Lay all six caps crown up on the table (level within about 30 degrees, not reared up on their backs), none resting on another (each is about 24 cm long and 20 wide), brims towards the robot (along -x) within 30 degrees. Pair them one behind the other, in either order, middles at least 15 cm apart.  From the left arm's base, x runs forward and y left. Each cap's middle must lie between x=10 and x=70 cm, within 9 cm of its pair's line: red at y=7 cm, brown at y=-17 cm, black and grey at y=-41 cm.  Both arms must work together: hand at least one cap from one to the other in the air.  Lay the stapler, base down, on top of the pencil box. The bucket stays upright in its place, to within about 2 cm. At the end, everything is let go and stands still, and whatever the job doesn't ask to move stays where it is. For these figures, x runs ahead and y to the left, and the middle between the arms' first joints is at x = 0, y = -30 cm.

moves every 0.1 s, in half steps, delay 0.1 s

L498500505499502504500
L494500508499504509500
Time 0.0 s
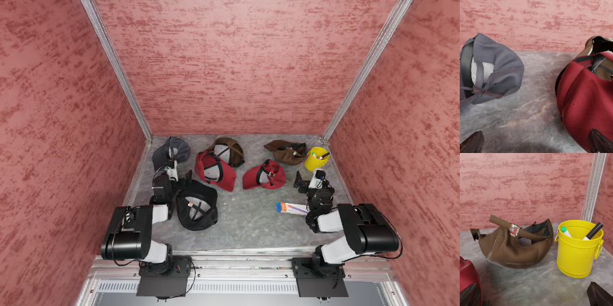C551 R600685368510508599599501490090 L448692373516528595598487488090

L489498518496510520500
L483492531496516531500
L479490537495522540500
L480496532494526544500
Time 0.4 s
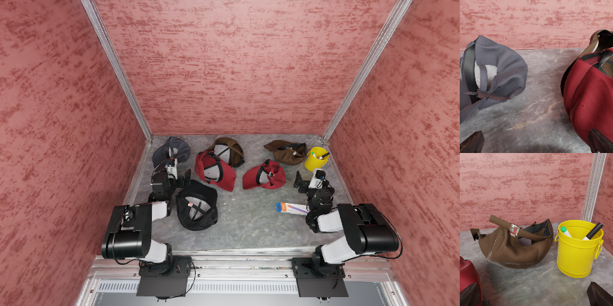C551 R600685368510508599599501490090 L446692375515531594599494486090

L481508524490530546491
L479514520489532548491
L478516516489534548489
L477516512489536548493
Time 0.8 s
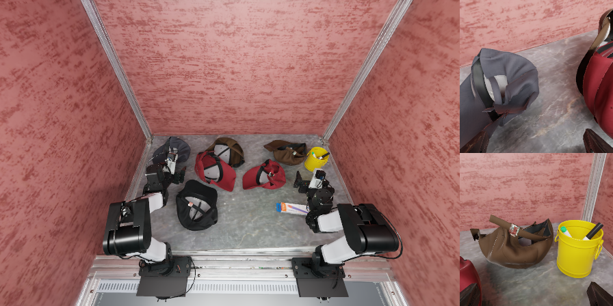C551 R600685368510508599599501490090 L440691381517538591595517475080

L479520507491536548491
L480522503491536548494
L482522498493536547491
L482518496493534547493
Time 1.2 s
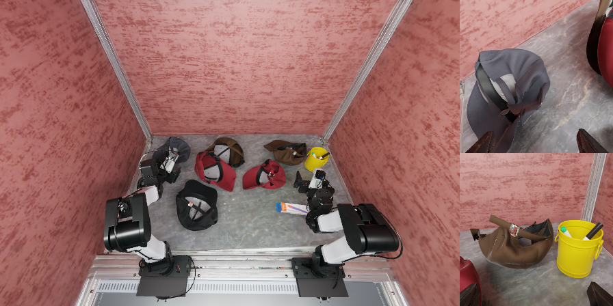C551 R600685368510508599599501490090 L435693383519546587586535463070

L482512496495534546494
L482508498495534546500
L482506498495534546500
L482506496495534546500
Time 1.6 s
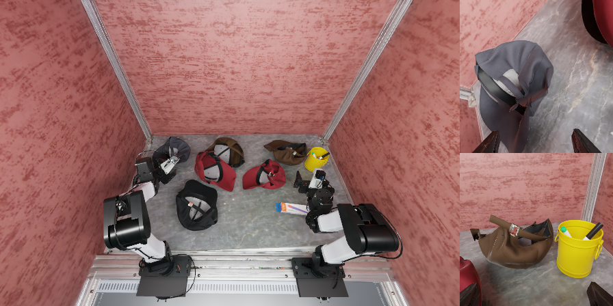C551 R600685368510508599599501490090 L430695383519554582567554449061

L484506497497534546500
L485508499494534544500
L489510504496530537500
L493510509495524529500
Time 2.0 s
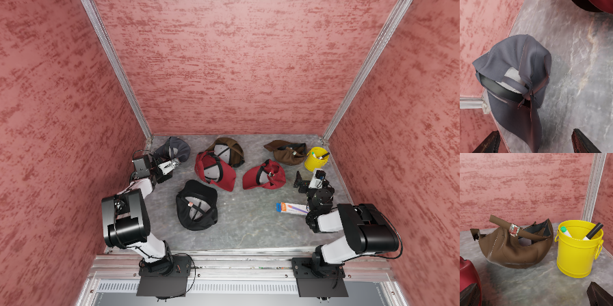C551 R600685368510508599599501490090 L427696383518559579546566440061

L495514510495518523500
L494510508497512516500
L497508510499508511500
L499508511500506506500
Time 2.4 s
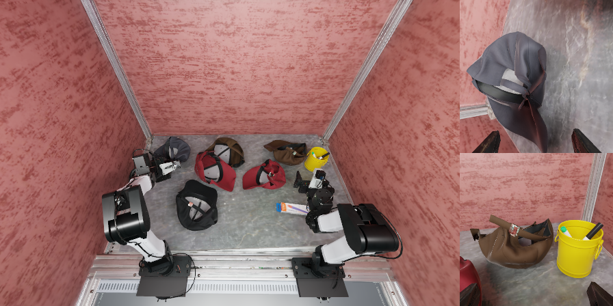C551 R600685368510508599599501490090 L426698384518562576533569436061

L502504512
L500498513
L498490511
L498488511
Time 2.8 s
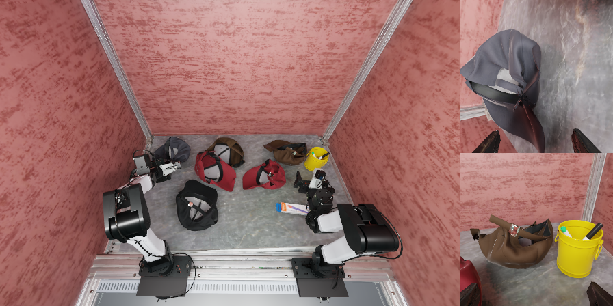C551 R600685368510508599599501490090 L426700384518564575531569434061

L499492509
L501492508
L501494508
L500496506
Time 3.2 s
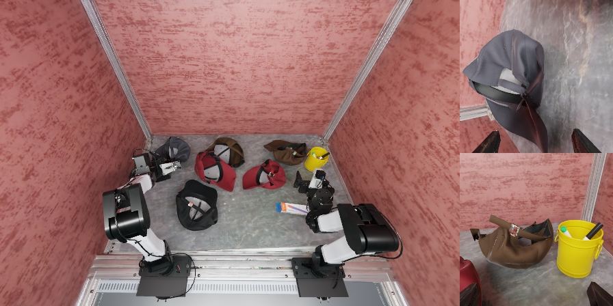C551 R600685368510508599599501490090 L426699385517563575530569435061

L501498504
hold
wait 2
R493498505499498498500 L505504507
R484498510497496499500 L507510514499500498500
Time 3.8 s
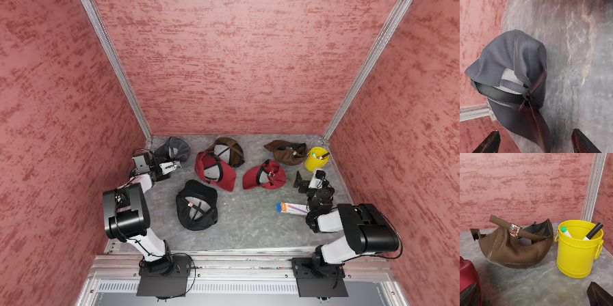C551 R600685368510508599599501490090 L425699385517563576530570435061

R460496525493486492474 L514526535
R437490539489478487474 L519538555497498497500
R445484536493482486486 L516532545
R455488528494484487481 L508522535499494498500
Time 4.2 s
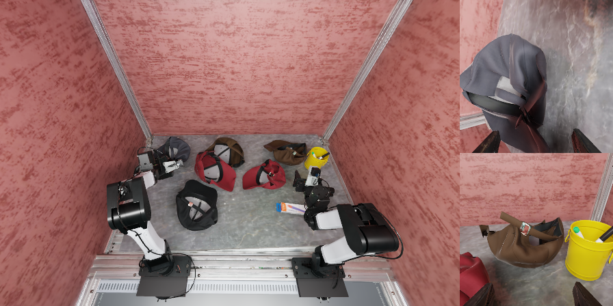C551 R595685372504510599600498496065 L428703391519564574529569433061

R467500520492488488481 L500512525501492497500
R474500515492492490490 L500508523502494499476
R477494514495492493500 L500510519499494498476
R484492510498496494500 L501508510499494498480
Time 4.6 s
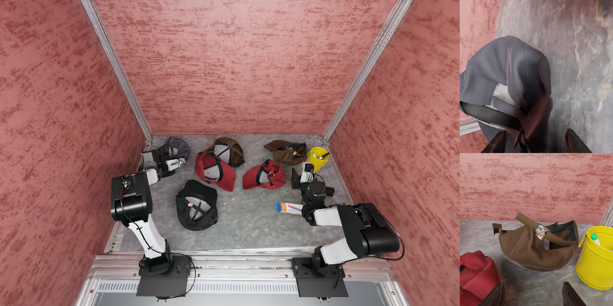C551 R590685374499514599600493502046 L429706395519564575530569434044

R492488507 L500504506499494498492
R492484507 L499504504499496498489
R494482508 L499504503499496498493
R494480508 L501506502499496498474
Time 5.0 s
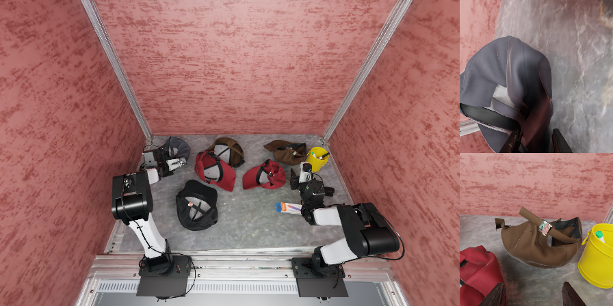C551 R589687375498517599600492503046 L429707396518563575530569434027

R494480508 L501504504499496498477
R494482506 L499498504499496498478
R497490503 L499492504499496498479
R498496501 L501462504499498498479
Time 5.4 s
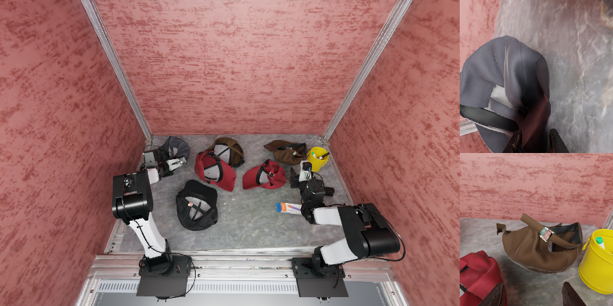C551 R588684376498515599600491504046 L429707396518564575530569434023

L501434504
L503434501
L511412496504498501490
L519400489506498500490
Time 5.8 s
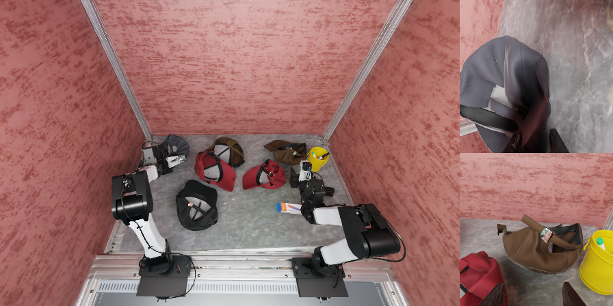C551 R588684376498515599600491504046 L429703397518565574531567433023

L525390487508498499490
L532386483513498500490
L536390477513498500490
L541400471512498498490
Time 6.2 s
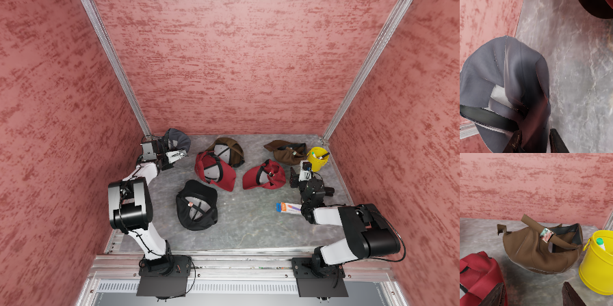C551 R588684376498515599600491504046 L433690396519562576530570435023

L547410465512500498490
L552416461514500497490
L555424456516500497490
L559434450515500495490
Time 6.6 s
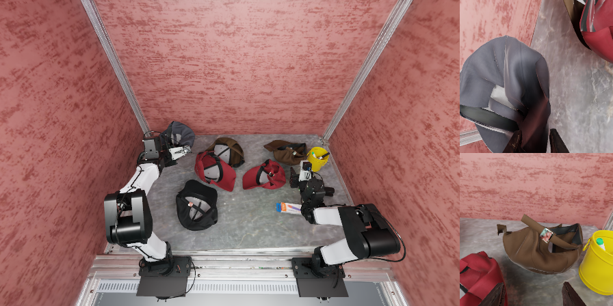C551 R588684376498515599600491504046 L442676393521557580529574440023

L558442448513500494490
L554442449515500495490
L554442449517502494490
L554444448517504494490
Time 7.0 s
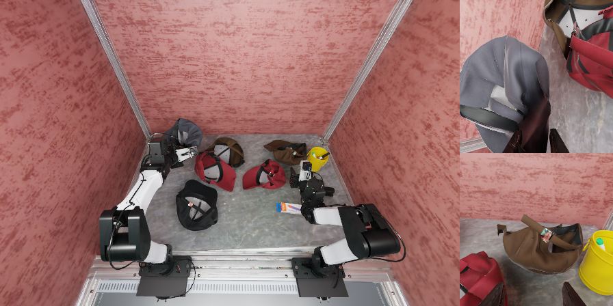C551 R588684376498515599600491504046 L452668386525551582528578443023

L554444448516506492490
L556444447518506492490
L555446445518508492490
L556450442518508492490
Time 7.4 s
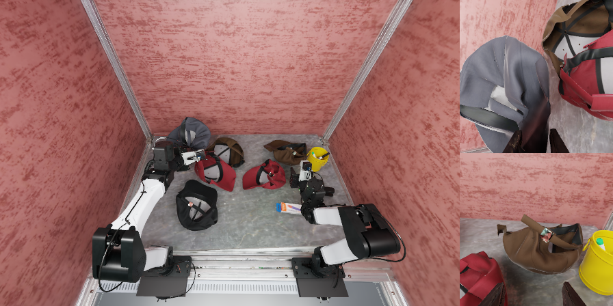C551 R588684376498515599600491504046 L463661378531545584527580447023

R490498508499494498500 L552450444520510491490
R479494514499488496500 L552450442520510491490
R464490523499480492500 L552450442519512489490
R448494528498472488500 L551450440519514489490
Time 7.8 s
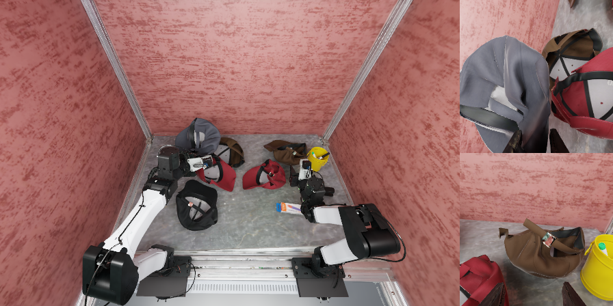C551 R587683377496514599599491505046 L472657370539540583525582449023

R435498533497464484500 L551452438519514489490
R423504535493460481500 L550458436518516490490
R418510533493456479500 L550460436515516488490
R412510528492454477500 L549464434515516488490
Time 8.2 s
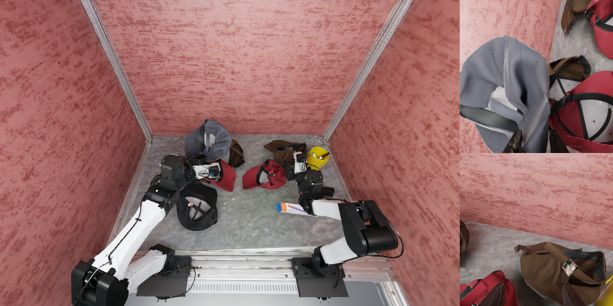C551 R578676383481511597596484521046 L484651359551532580522585452023

R413514524492452477500 L549470432513518489490
R412516522493452475500 L546476431511518490490
R411518518493450475500 L545482434509518489490
R410518514495450474500 L547490433505520490490
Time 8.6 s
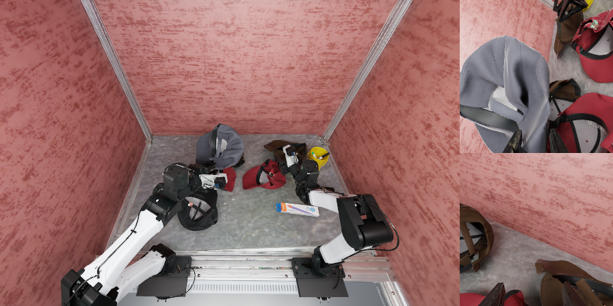C551 R566672389461512591587474541046 L494648348562527573518586453023

R410520508496448476500 L547502435502520493490
R409522506498448475500 L546508437501520496490
R411526501498448475500 L545520442497518499490
R411526499498450475500 L544528444494516500490
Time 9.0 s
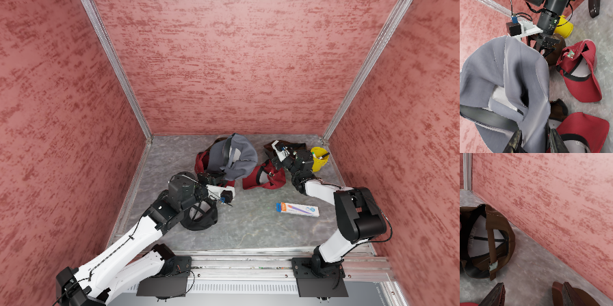C551 R553668393442514580572463559046 L504650337573527563512586450023

R413530494500450475500 L542538451489514506490
R413532494500450475500 L542548456488512508490
R415542492502450474500 L538562464486510513490
R414548490502450474500 L536570464484508516490
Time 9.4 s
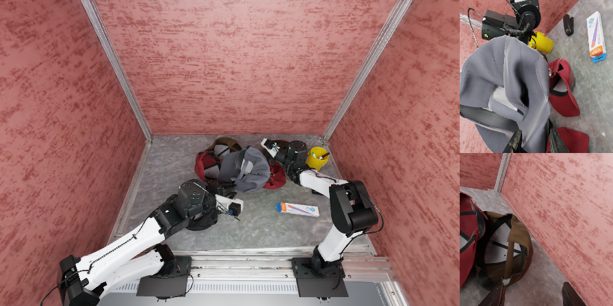C551 R539666394426517565552452571046 L513655327579533552502583445023

R413556486503452472500 L533574467485506518490
R413562486505456471500 L531574468487506517490
R414568485507460470500 L527578469488506519490
R417574486508464468500 L524578471489504518490
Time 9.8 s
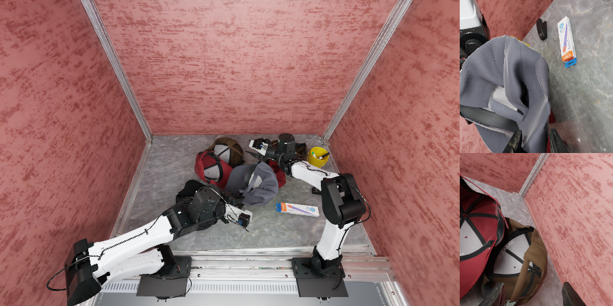C551 R525667394416523549528442576046 L520667321578545543489578439023

R421574485512468466500 L522578471489504518490
R421570485516470467500 L517580471491504518490
R422562483520472468500 L515580476494502515490
R421556487523474469500 L512578479496502512490
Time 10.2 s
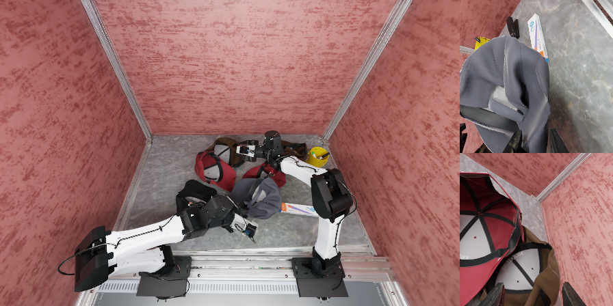C551 R511671392412529537507430572046 L524681315574558535475571435023

R423552486526478470500 L510576486498500507490
R426548488527480469500 L510570492501498504490
R428548487528482471500 L508562497
R430544488529484473500 L507552502504496494490
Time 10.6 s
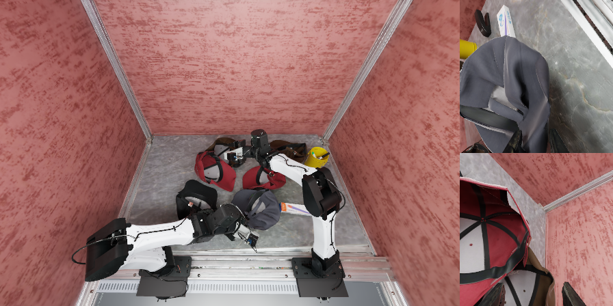C551 R498671389411533531490419557046 L525696311569566530466566433023

R440546491523488475500 L505536507505496490490
R447546493518492479500 L507526508506496487490
R457548498512494481500 L507514508506496487490
R465550502509496484500 L505506507504496488490
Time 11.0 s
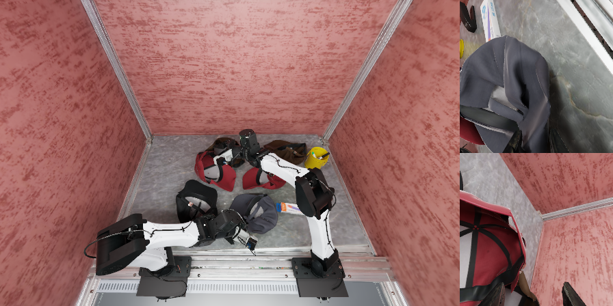C551 R487670387411535530479412542046 L525705310568567530465565433023

R472552503504498486500 L505496507505496490490
R474554505500498487500 L504492505503496490490
R478552503498500488500 L500494506504496492539
R482552504497500491500 L498496505502496495539
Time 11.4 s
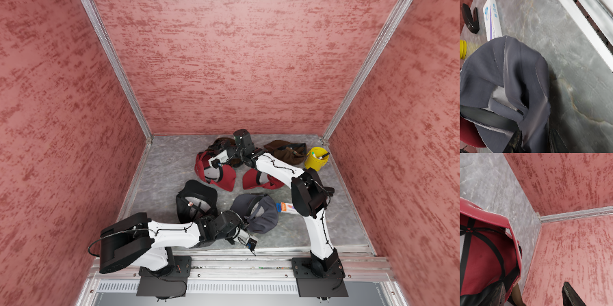C551 R482670387412536531476410536046 L526706311570565531467567434026

R490552501493500492500 L489494499503496497530
R495550504493500492500 L479494495
R495546504491500493500 L466482488
R497544503491500493500 L461472484
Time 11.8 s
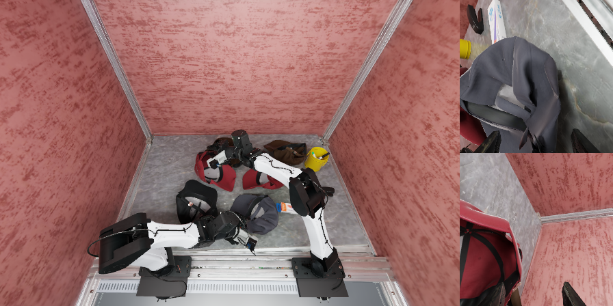C551 R480671387412536531475410535046 L526705311571563532469569434060

R497546503491502493500 L458476483
R498548501491502493500 L463496485496498506500
R498546501492500494500 L463510485495498510500
R499530498494500496500 L463512485495498510500
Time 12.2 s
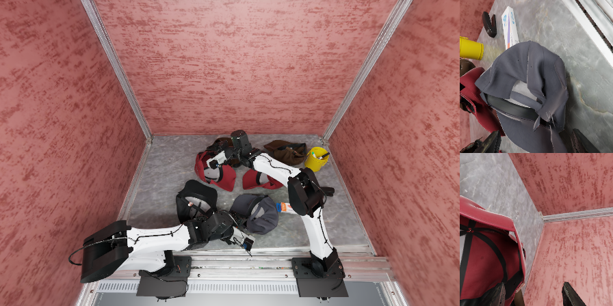C551 R480674388413538530473411536046 L523698310573559534472571436060

R499514498 L466506486494498508500
L468502488496498506500
L470504487496498506500
L470504487496498506500
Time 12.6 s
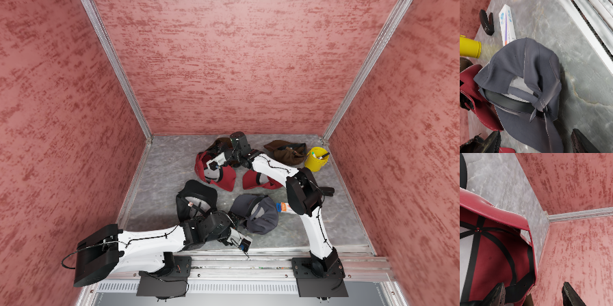C551 R480677388413540530472412538046 L520697308572561533471570435060

L470504487496498506500
L475508490496498506500
L480512490496500506500
L483514493496500506500
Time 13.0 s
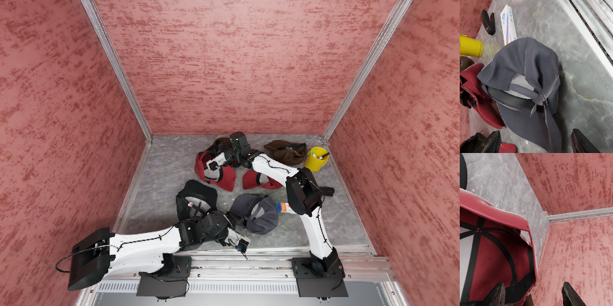C551 R480677388413540530472412538046 L518695308572561533471570435060

L485512494
L487512494
L487510494
L490508495
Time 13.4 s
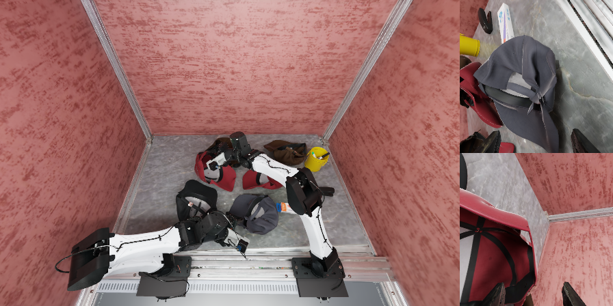C551 R480677388413540530472412538046 L517696307571562533470569435060

L492506496
L497504497
hold
hold
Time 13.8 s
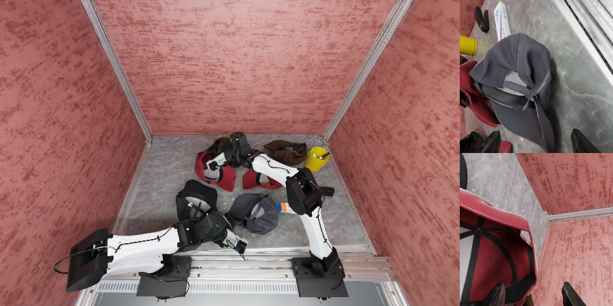C551 R480677388413540530472412538046 L516697307571563532469568434060

hold
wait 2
R492504503 L494494506499496496500
R487508505499502498500 L487490513494494494500
R467520509 L472482529487486486500
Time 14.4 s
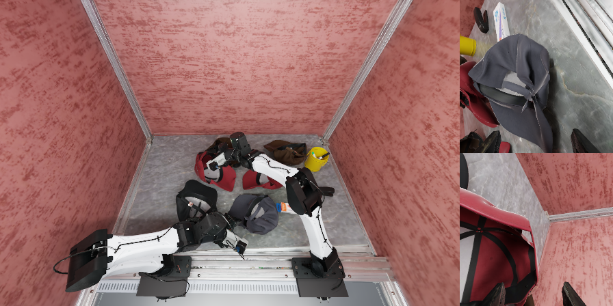C551 R480677387413541530472412538046 L515696307571563532470568433060

R451528517497502497500 L459476540480480479500
R446532521 L449472541476476474500
R452532521495504498500 L445468538475478471500
R468526517495504498500 L443468532474478469500
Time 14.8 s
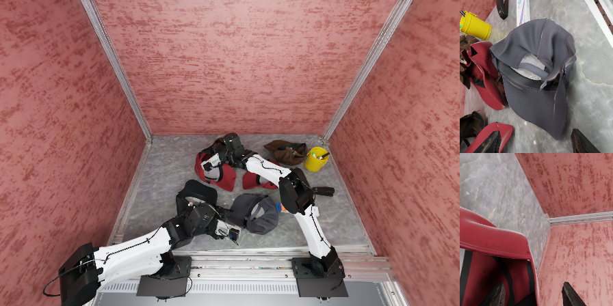C551 R472681389413541529471412537046 L508691315573556538488566425060

R478516516497504497500 L442470529472478467500
R487510513497504499486 L444472522472480467500
R493506509497504499486 L443470520472480467500
R496506506497502499479 L443472518474478467495
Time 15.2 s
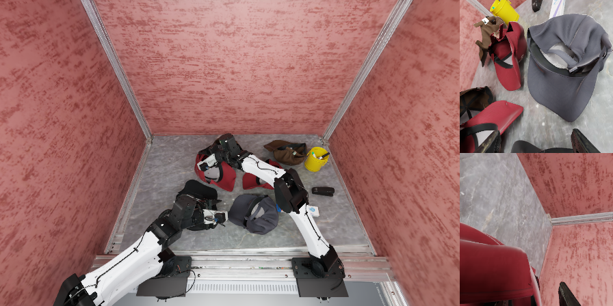C551 R469683390414542530471412538037 L497685323575547546513557419060

R494506506497502499486 L442470516474478467495
R494506506497502499486 L444470515476476466495
R494506506497502499492 L443470518478476467500
R495508504497502499491 L443466520481474469500
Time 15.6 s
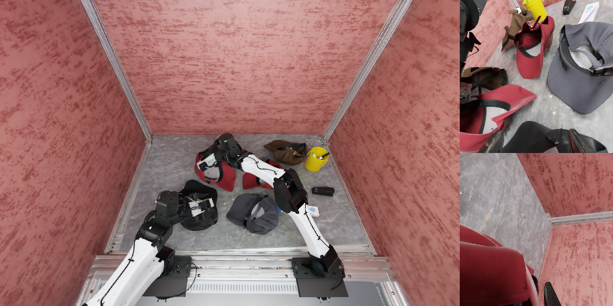C551 R469683391414542530471412538014 L485679328574538556538545419054

R497508503497500499495 L442464522485472469500
R496510501497500499491 L442458522490472472500
R496514501496500499495 L441452525493472475500
R499502498 L437448526498472477500
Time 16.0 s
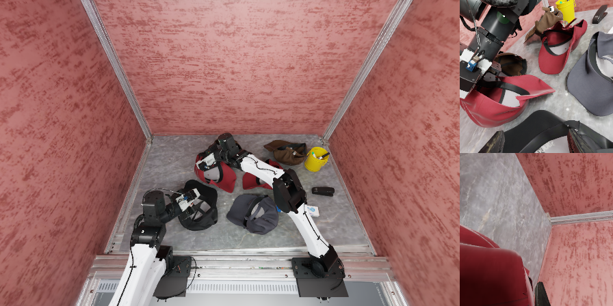C551 R468683391414541531471412538003 L475676332568533566557534425054

R503484497 L437444526504470480500
R512460492 L435444525507470483500
R520438485 L432440524509470484500
R530414477 L428436525514470487500
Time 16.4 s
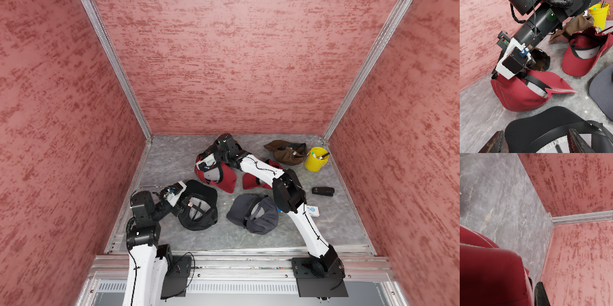C551 R468684391415543530470413540003 L462671337555527579575524439054

R539388472499502504498 L428434525516470490500
R543364472502506512498 L431436522516470492500
R545356476500508517498 L431436522517472494500
R537360496495516527498 L438442522516474497500
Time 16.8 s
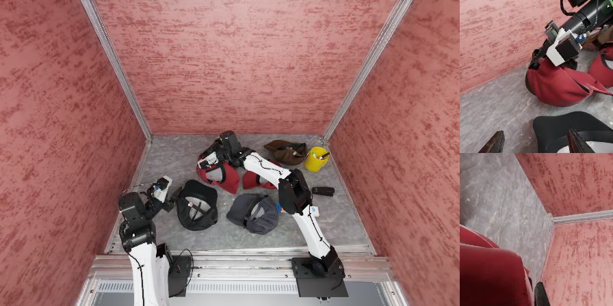C551 R472675387415544529470415543003 L450665340540521589587521456054

R529374515488522534498 L443448520515476499500
R521392535484526539498 L454452520515482501500
R513398549482528544498 L457454521514482504500
R505396557484528550498 L464458523514484504500
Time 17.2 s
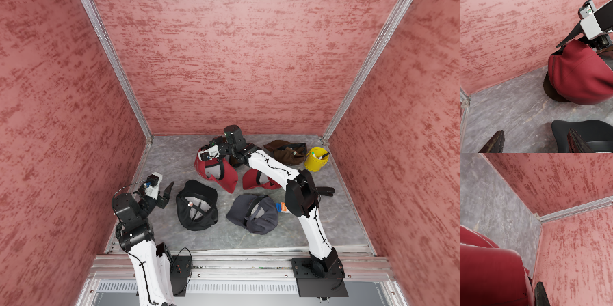C551 R474664388414537534485416552003 L443661342531516594592519466054

R498394562485526554498 L468460524512484504500
R491408565483524555498 L474464524513486506500
R491432565478520554498 L479468524510488505500
R491448560477518555498 L483470519508490506500
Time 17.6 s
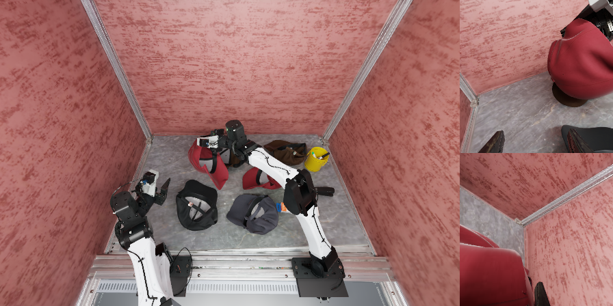C551 R472653395412522542509421561003 L439660345526514596594519472054

R492452556477518555498 L487472513508492506500
R492448551480518558498 L488472508508494506500
R493442547484518558498 L490472508507496508500
R499440534493514547498 L492474507506496506500
